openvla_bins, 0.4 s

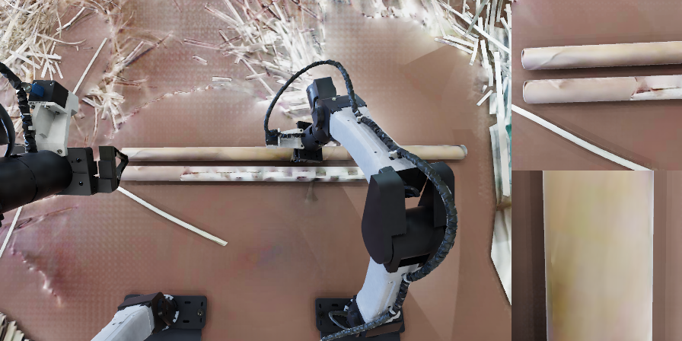R 106 -48 735, -32 28 90, 1 -95 30, 38. L -263 -17 433, 4 -21 98, 100 3 -4, 93. Camera 713, -3 -29 -96

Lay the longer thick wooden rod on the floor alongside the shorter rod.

128 127 128 129 128 128 139 128 128 128 128 128 128 147
